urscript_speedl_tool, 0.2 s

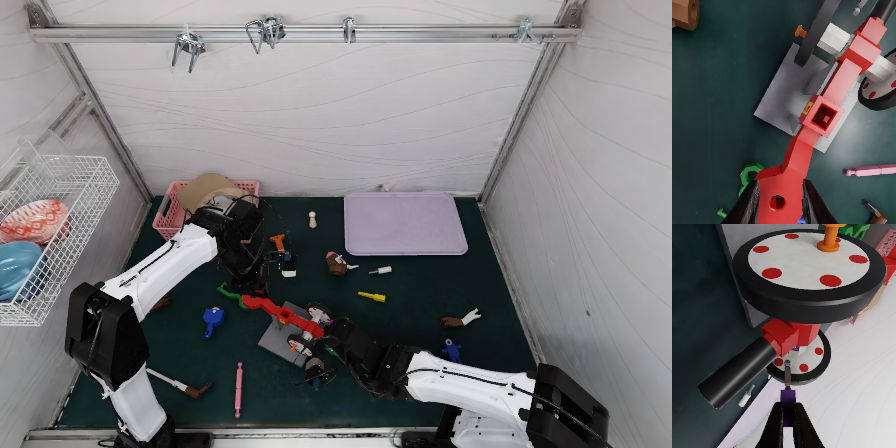R 2 772 350, -34 61 72, -62 -72 31, 10. L -169 747 434, 31 95 -1, 6 -3 -100, 29. Camera 900, 0 76 65, 100 0 0

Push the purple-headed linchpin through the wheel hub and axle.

speedl(in_tool([-0.005, -0.041, -0.004, 0.03, -0.01, 0.02]), a=5) # right
rq_move(255) # right
speedl(in_tool([0.151, 0.007, 0.074, -0.35, 0.31, 0.81]), a=5) # left
rq_move(177) # left
